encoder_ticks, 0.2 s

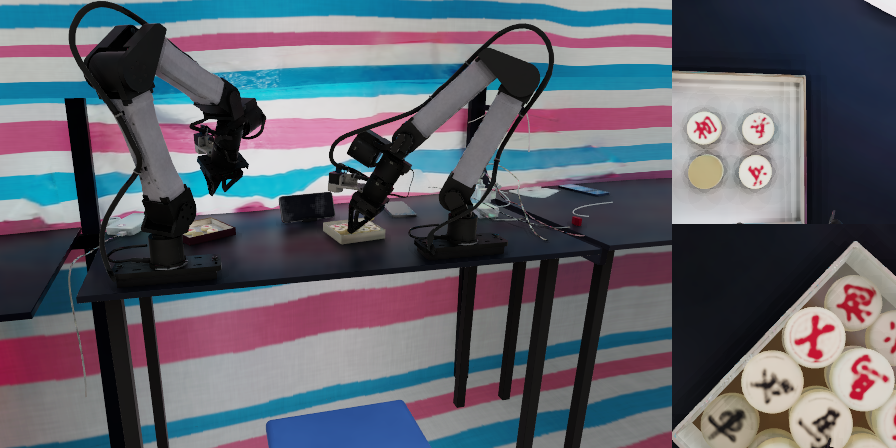R joints 58 65 22 -17 3 4, 137 -103 34, 30 39 -87, 80 -60 0, 34. L joints -40 72 46 -46 -28 -66, 245 206 117, 52 18 -83, 47 -87 11, 31. Camera -940 205 377, 93 -23 -29, -24 -97 0
2705,2789,2295,1850,2080,2099,34,1589,2865,2567,1529,1733,1303,31

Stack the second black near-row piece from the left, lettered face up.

2706,2796,2298,1848,2077,2095,32,1589,2865,2567,1529,1733,1303,31
